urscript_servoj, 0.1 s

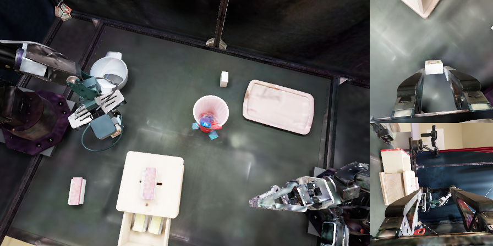R joints -19 -35 77 -62 -61 -50, -73 -185 225, -50 87 -1, 0 1 100, 58. L joints 21 -14 55 -21 43 78, 37 224 49, -20 -24 -95, -75 66 0, 36. Camera -116 -45 723, 32 9 -94, 27 -96 0
servoj([-0.3387, -0.6121, 1.3422, -1.0850, -1.0614, -0.8656]) # right
rq_move(12) # right
servoj([0.3708, -0.2476, 0.9591, -0.3629, 0.7577, 1.3633]) # left
rq_move(107) # left

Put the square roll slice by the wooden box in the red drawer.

rq_move(15) # right
servoj([0.3296, -0.3319, 0.8338, -0.3050, 0.9587, 1.2569]) # left
rq_move(152) # left
